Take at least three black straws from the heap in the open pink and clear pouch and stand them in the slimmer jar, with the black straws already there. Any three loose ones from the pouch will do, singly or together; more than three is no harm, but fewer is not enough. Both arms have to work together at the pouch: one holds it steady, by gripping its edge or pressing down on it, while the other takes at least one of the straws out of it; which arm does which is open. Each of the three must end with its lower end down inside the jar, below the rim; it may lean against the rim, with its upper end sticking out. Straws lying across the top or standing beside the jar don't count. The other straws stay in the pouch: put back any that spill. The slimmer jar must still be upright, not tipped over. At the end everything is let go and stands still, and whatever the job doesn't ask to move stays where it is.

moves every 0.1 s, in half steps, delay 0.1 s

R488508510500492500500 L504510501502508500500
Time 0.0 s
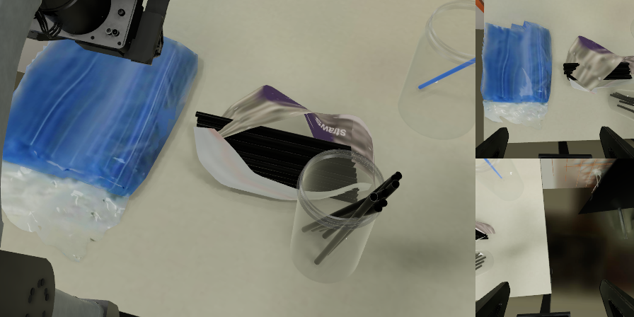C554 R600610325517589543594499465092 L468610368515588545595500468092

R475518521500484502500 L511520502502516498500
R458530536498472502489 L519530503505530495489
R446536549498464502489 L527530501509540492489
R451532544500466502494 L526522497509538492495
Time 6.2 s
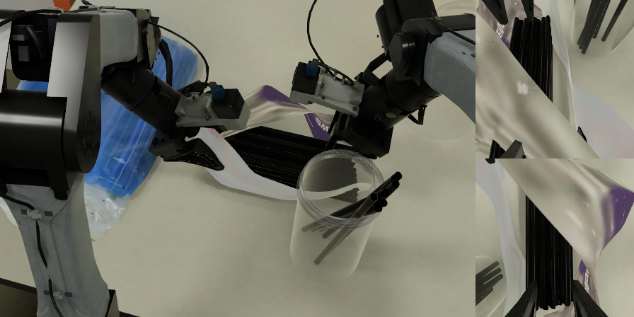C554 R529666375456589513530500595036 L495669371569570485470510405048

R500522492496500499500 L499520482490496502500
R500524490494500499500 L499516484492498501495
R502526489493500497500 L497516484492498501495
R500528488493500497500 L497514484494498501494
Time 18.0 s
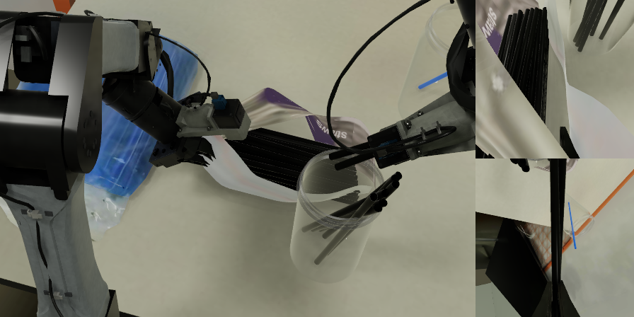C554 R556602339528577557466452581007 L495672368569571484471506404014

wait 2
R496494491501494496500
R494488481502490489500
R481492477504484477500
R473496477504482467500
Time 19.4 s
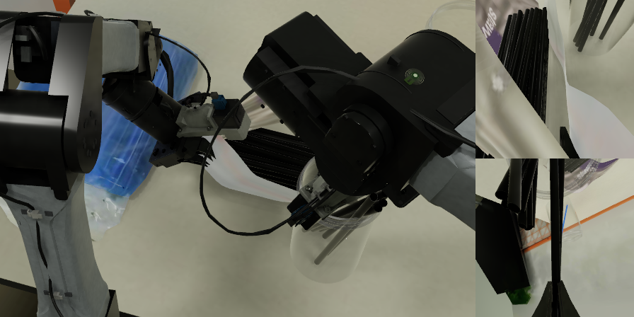C554 R539613340545565561439473574007 L495672368569571484471506404014

R468556516496500470500
R482538512498500478500
R489532508499502482500
R491526506499502486500
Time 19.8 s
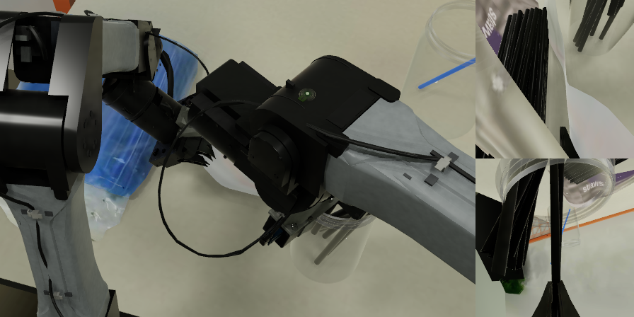C554 R533624343554560559434486574007 L495672368569571484471506404014

R489532506499500484500
R491532506497500486500
R495526505498500488500
R495518505500500490500
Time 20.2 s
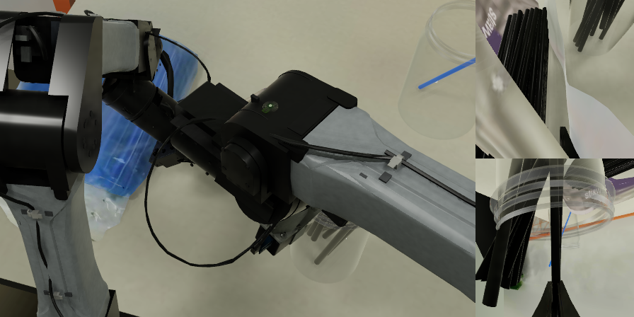C554 R530629344557558558433491574006 L495672368569571484471506404014

R494516503500500492500
R494516503500500492500
R497516505499502492500
R497518505499502492500
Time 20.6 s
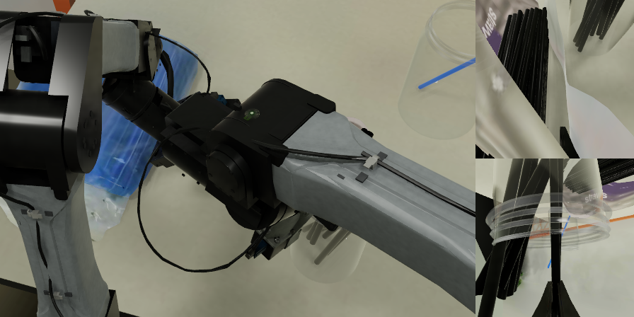C554 R529632344559556558433493574006 L495672368569571484471506404013

R499514504499500492500
R498506502
hold
hold
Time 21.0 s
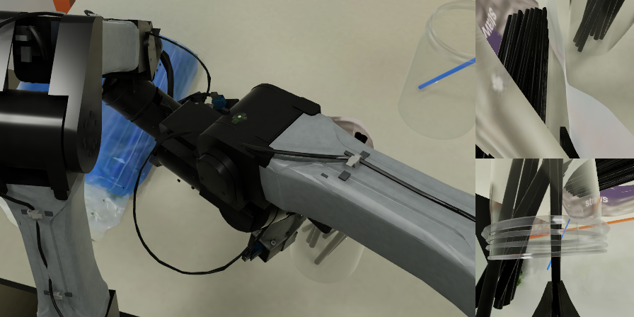C554 R528634345560555558433495574006 L495672368569571484471506404013

R504502501
R504502501
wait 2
R502500500500500498514
R502500500500500500514
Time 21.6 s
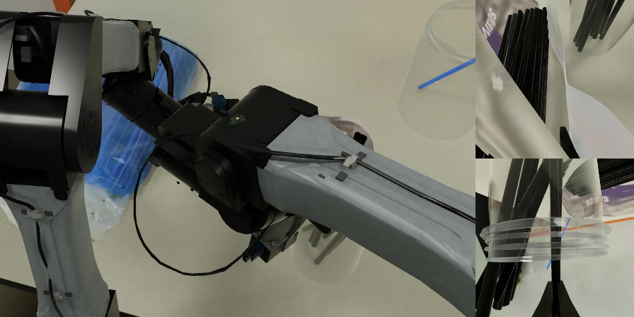C554 R529634345561554558433495574009 L495672368569571484471506404013

R500500500500500500508
hold
hold
hold
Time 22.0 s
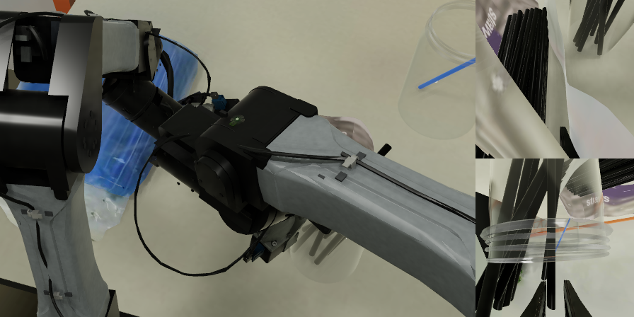C554 R529634345561554558433496574019 L495672368569571484471506404013

R500500500500500502506
R500500500500500500506
hold
hold
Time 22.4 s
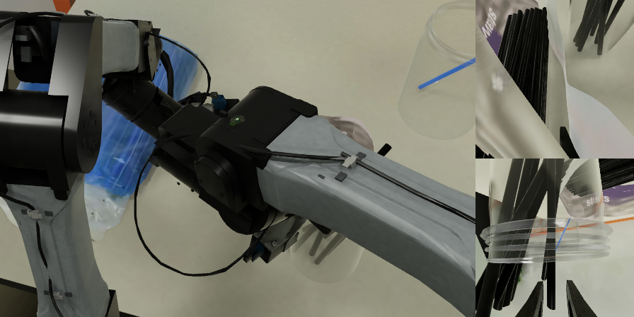C554 R529634345561554558433496574025 L495672368569571484471506404013

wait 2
R495480495501494504500
R488460488501488508500
R492424469507478513500
R499392451512470518500
R521402439512472518500
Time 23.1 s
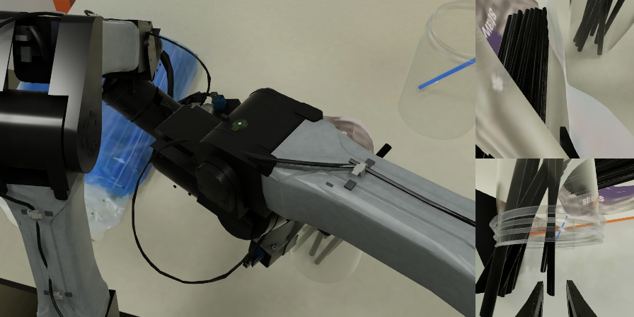C554 R527629342556555562429494570025 L495672368569571484471506404013

R531436439507478513500
R531470449501484506500
R523484459499488504500
R518486468501492504500
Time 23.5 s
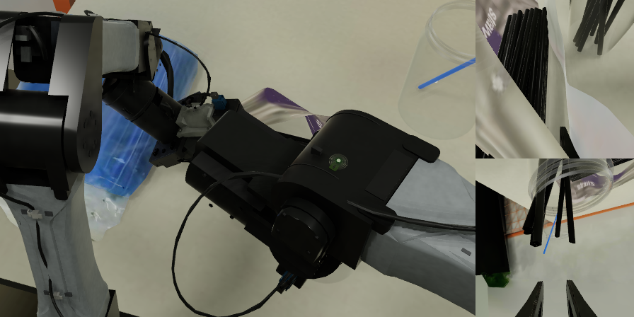C554 R532618333545554571422486561025 L495672368569571484471506404013

R517488470501494506500
R517492472499494506500
R516492477499496506500
R514492477499496504500
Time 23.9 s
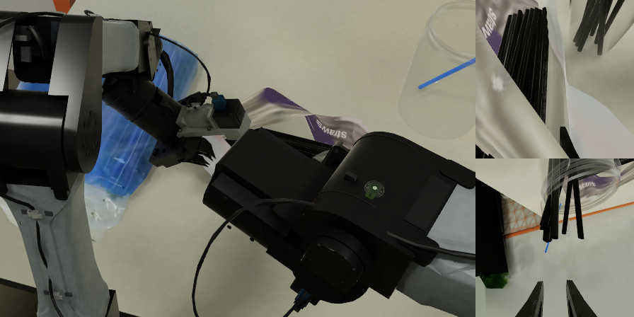C554 R534617330543554572421484559025 L495672368569571484471506404013

R512494477
R514496477
R514494479501498506500
R510494486501498508500
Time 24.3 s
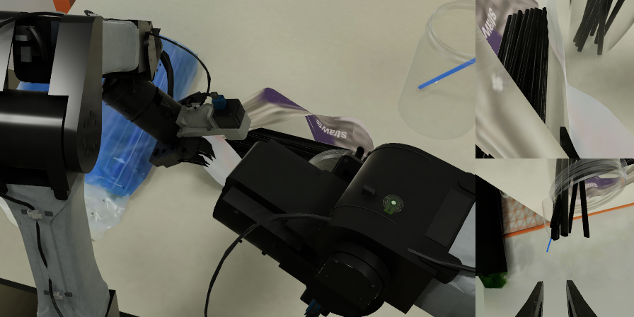C554 R535617328542554573420485558025 L495672368569571484471506404013

R506494489501498508500
R506496491
R505496493
R505496493
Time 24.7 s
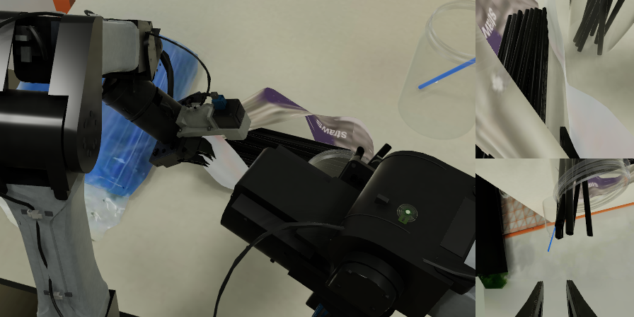C554 R536616326541554573419484557025 L495672368569571484471506404013

R503496493
R503496493
hold
hold
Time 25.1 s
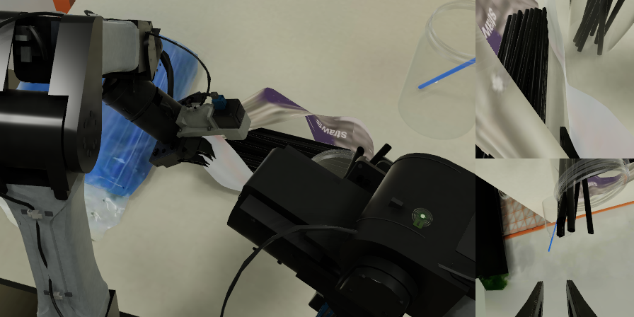C554 R537616326540555574420482557025 L495672368569571484471506404013

hold
hold
hold
R504502509497504505500
R510506519494506511500
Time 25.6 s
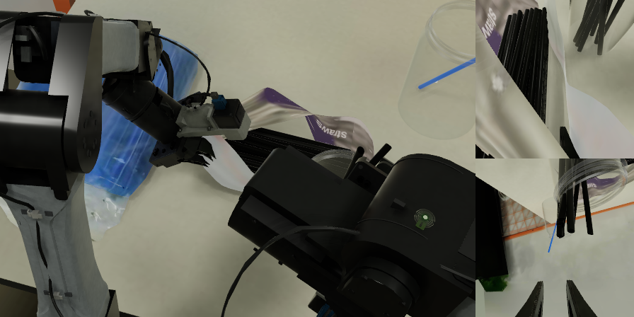C554 R537616326539555573420482557025 L495672368569571484471506404013

R516510540488512525500
R524514552482516532500
R524516561478516537500
R515512568477514541500
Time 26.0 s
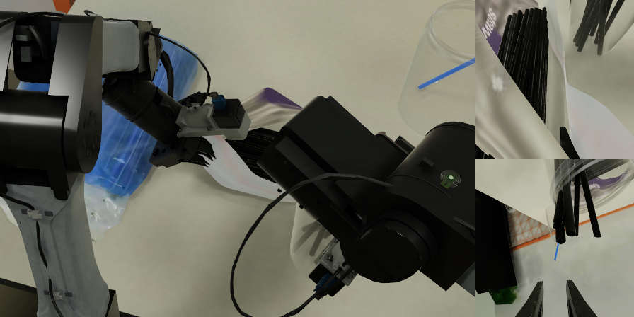C554 R541618332538564567428475565025 L495672368569571484471506404013

R506518574475512541500
R500522577476512543500
R497524580478512545505
R495522582480514546505
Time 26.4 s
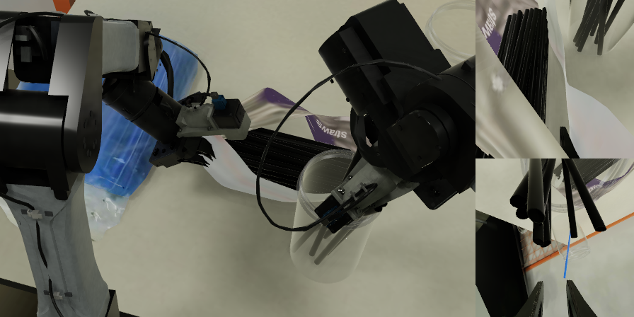C554 R545622343532578553442472576026 L495672368569571484471506404013

R491524581480516546500
R488526579480518546500
R485534574478520547500
R483536572478522547500
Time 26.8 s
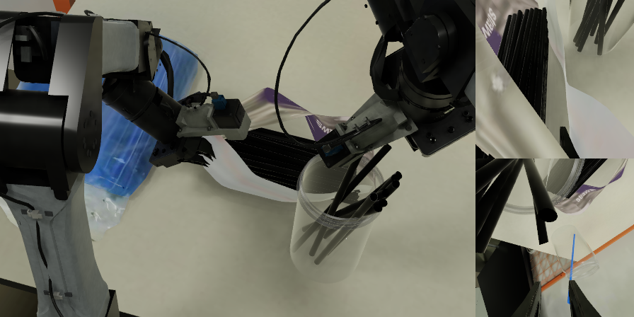C554 R546626355520589541456471585029 L495672368569571484471506404013

R480542565478524547500
R477544561478526547500
R471550552478528547500
R468554549478530547500
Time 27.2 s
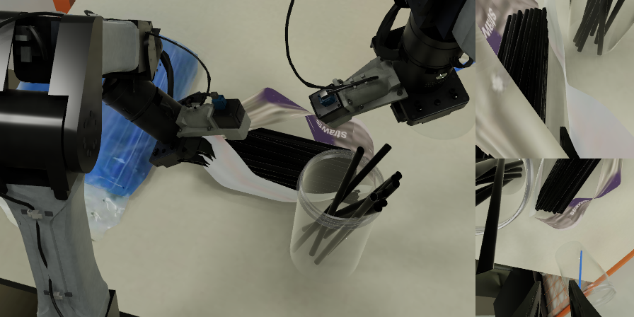C554 R544634365506596527471476593029 L495672368569571484471506404013

R463562540476532545500
R462566536476534545500
R459570530476534545500
R459572530478536545500
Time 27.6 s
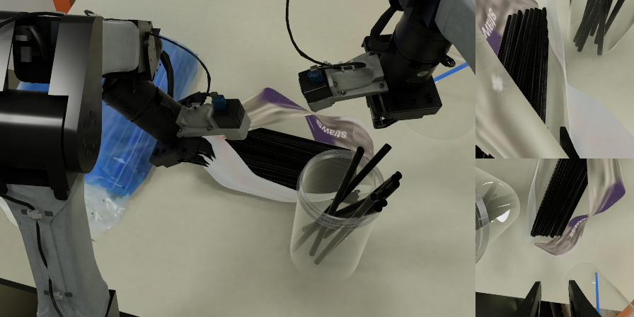C554 R540643369492598515486484598029 L495672368569571484471506404013

R456576527480538544500
R458586514477538543500
R470572504478530533500
R476570500480530532500
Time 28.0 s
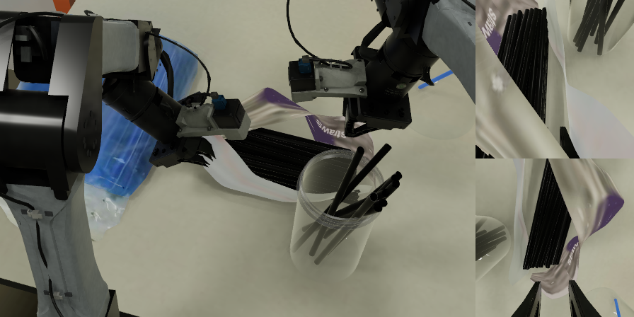C554 R534654374475596512504489599029 L495672368569571484471506404013

R476568504485530531500
R482564499485530529500
R485550497486526525500
R488538500490522522500
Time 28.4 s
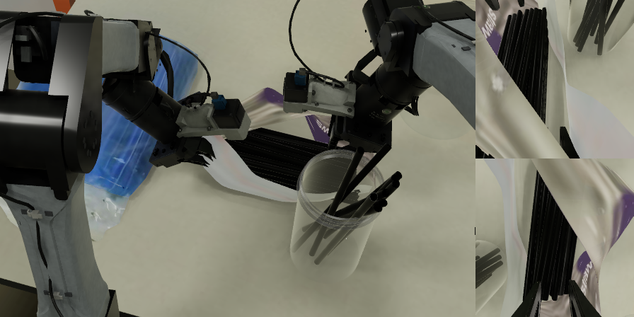C554 R529666374464593510518496598029 L495672368569571484471506404013

R491530504493518518500
R494526503495514515500
R498516502494512511500
R500514502494508509500
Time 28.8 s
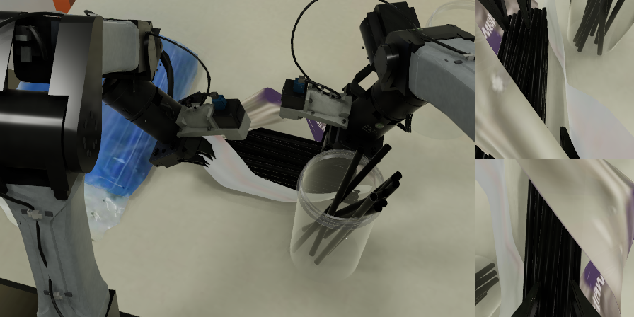C554 R527671374459591511525499597029 L495672368569571484471506404013

R501514504496508509500
R499520506497506507500
R500522502495506507500
R502526500495506505500
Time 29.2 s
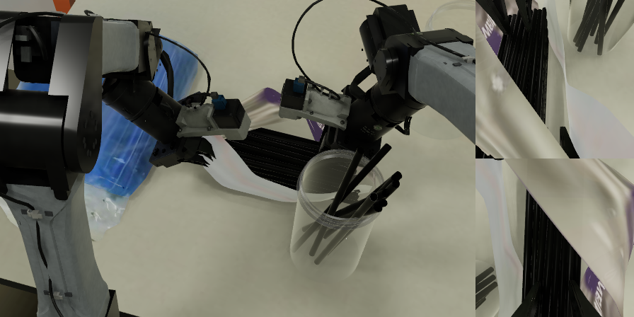C554 R527671375458590513526499597029 L495672368569571484471506404013

R502530498493504503500
R502528498493504503500
R504528497493504503500
R504528497493504503500
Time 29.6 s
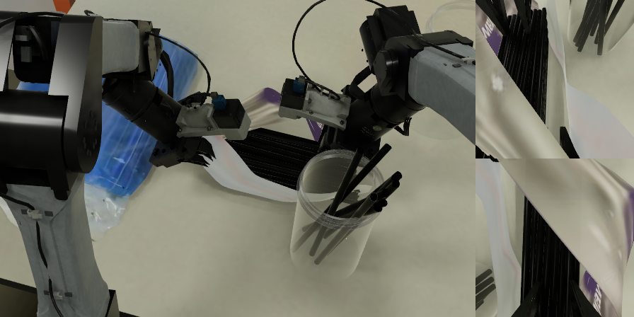C554 R526672375457589513526498597029 L495672368569571484471506404013

R504528497492504501500
R504528497492504501500
R506528497492504501500
R504526497492504501500
R503526495492504501500 L500500500500500500507
R503526495492504500500
R505526495494502499500
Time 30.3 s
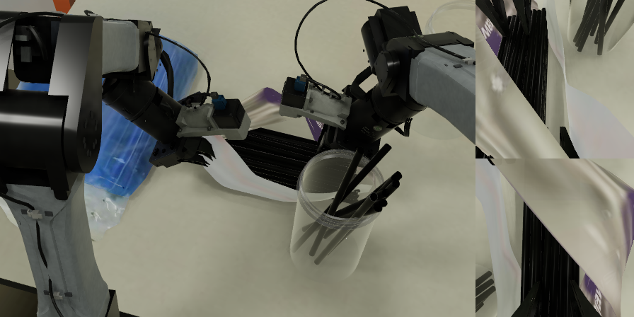C554 R526672375455588513527499596029 L495672368569571484471506404013

R505524495493502497500
R505524495493500497500
R505524495495500497500
R505524495495500497500
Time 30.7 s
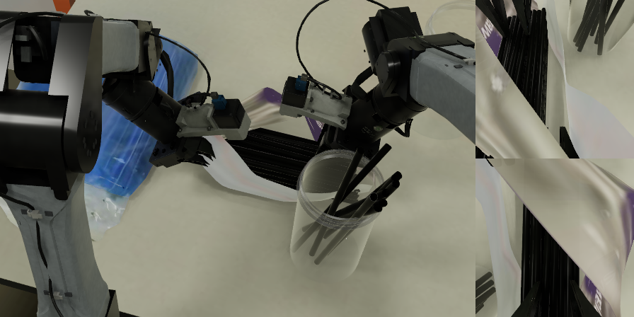C554 R526672375455588513528500596029 L495672368569571484471506404013

R505524495495500495500
R505524495493500495500
R505524495495500495500
R505524495495500495500
R505520495495500495486
R505514495495500495486
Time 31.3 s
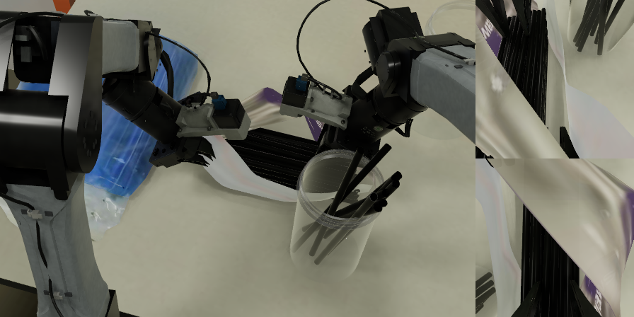C554 R526672376454588514528499596026 L495672368569571484471506404013

R506514491493500495490
R506514489493500495500
R504516487493500495494
R503516483495500495495
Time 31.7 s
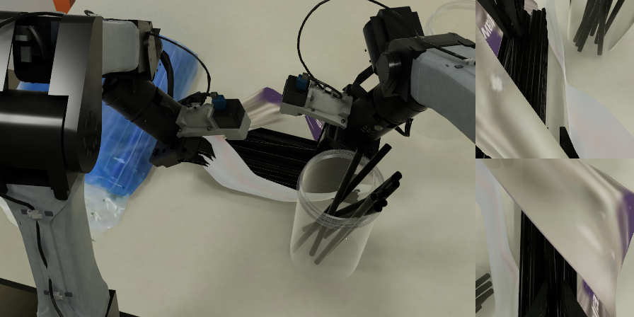C554 R526672376454588514528499596014 L495672368569571484471506404013

R504516479495500493500
R506516477493502493500
R505516475493502493500
R505516473493502493500
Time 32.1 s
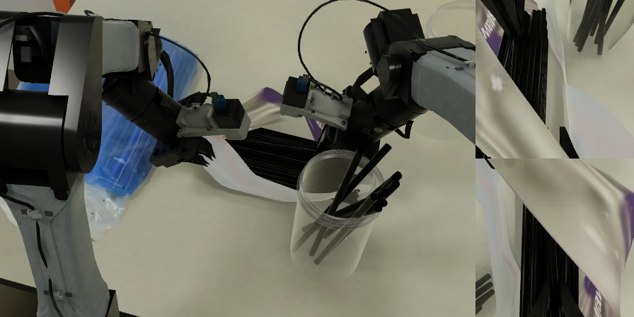C554 R526672376453587515528499596011 L495672368569571484471506404013

R505516473492502491500
R503516471490500492500
R503516473490500492495
R503516473490500492495
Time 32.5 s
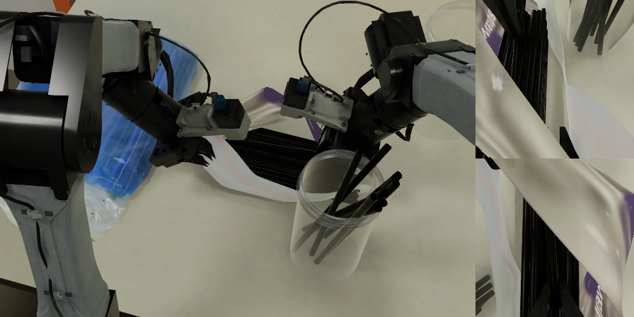C554 R526672375453587516529498596011 L495672368569571484471507404013

R503516473490500492500
R503518473490500492500
R503518473490500492500
R503518473490500492500
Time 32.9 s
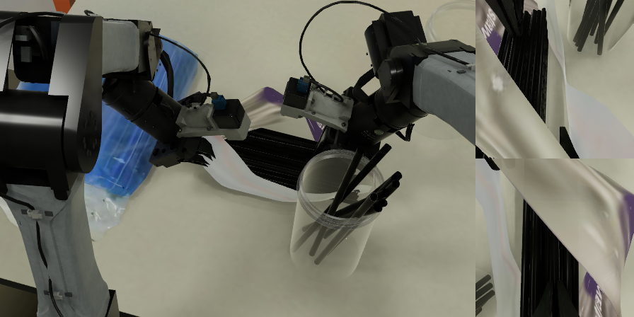C554 R526672375453587516529498596006 L495672368569571484471507405013

R503508473490500492506
R503500473490500492500
R506486477488500492500
R510470478488498492500
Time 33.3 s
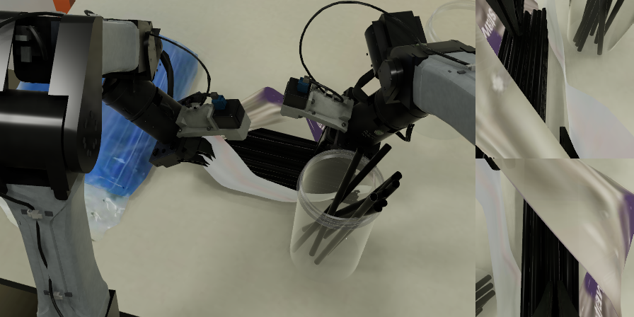C554 R526672375453587516529498596006 L495672368569571484471507405013

R523462494491498494500
R533450522498498498500
R533450535502498500500
R534448538507498503500
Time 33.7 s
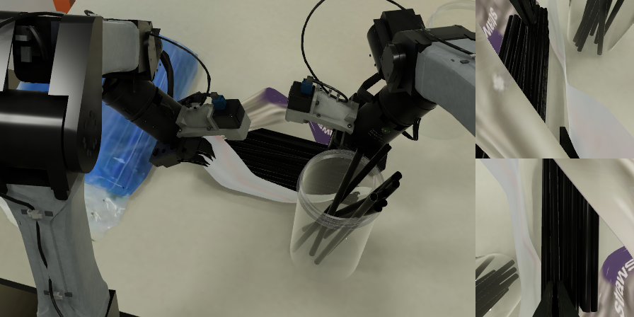C554 R529671370456590503530512595006 L495672368569571484471507405013

R518452531511496504500
R507456525513494504500
R498460521513494504500
R497462519513496504500
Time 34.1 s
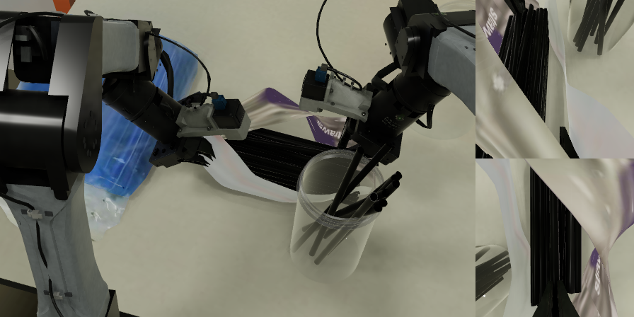C554 R533669372456590502530513595006 L495672368569571484471506404013

R497462519513496504500
R497462517511496504500
R497466515511498504500
R498474511509498502500
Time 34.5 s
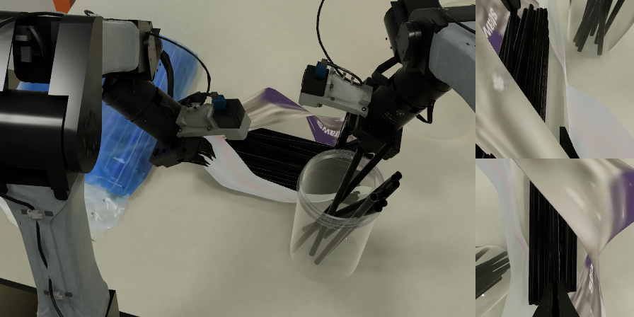C554 R532667374455589504529511595006 L495672368569571484471506404013

R500482502
R501484504
R501486504
R500486502
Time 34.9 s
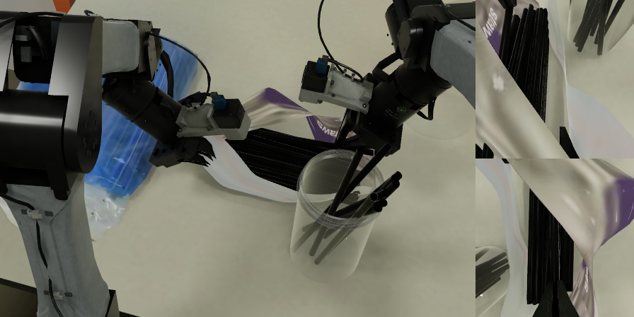C554 R532666374455589504528509596006 L495672368569571484471506404013

R500488500
R500488500
R500490500
R500494500
hold
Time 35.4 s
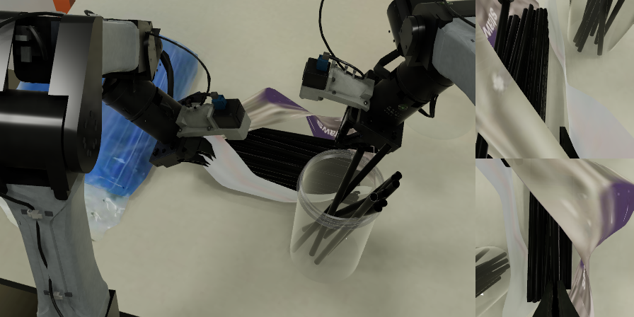C554 R532665374455589506528508596006 L495672368569571484471506404013

hold
hold
R515482503503498493500
R530466509508496488500
R555432520522492478500
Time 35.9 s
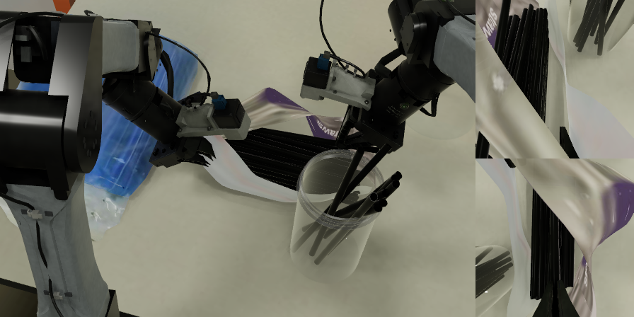C554 R533663374455589505528509596006 L495672368569571484471506404013

R572408525531488470500
R577390522536482463500
R573386519539480460500
R564392506537478458500
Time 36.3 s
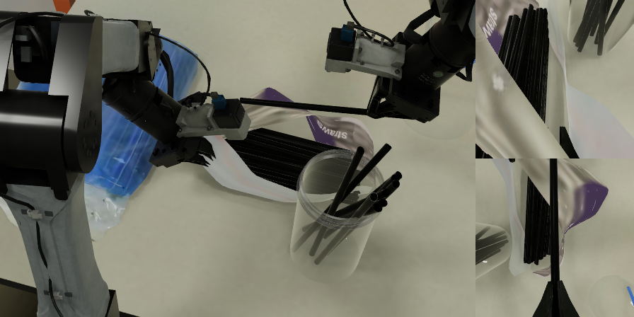C554 R542647376465593515523492597006 L495672368569571484471506404013

R558398495533478457500
R551402480533476457500
R545406469531476458500
R535410449528476456500
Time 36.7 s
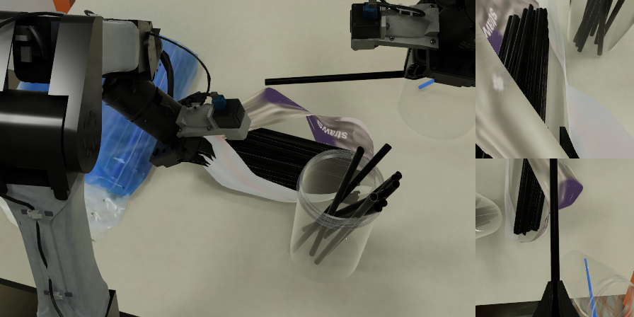C554 R548630375477593528510473596006 L495672368569571484471506404013

R525416440526476454500
R519428427524476453500
R509448419517476450500
R505466420513478449500
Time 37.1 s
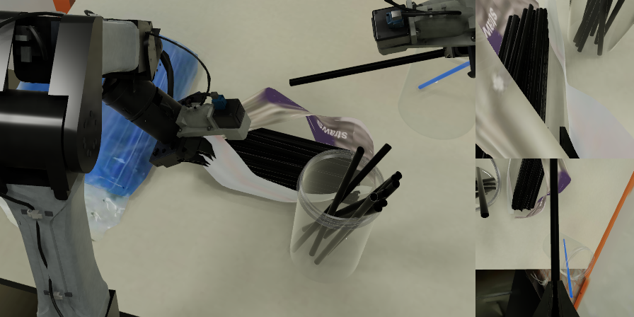C554 R553608362492588547490453587006 L495672368569571484471506404013

R506472426510480447500
R506480434510482445500
R507486442510484445500
R509498460507490450500
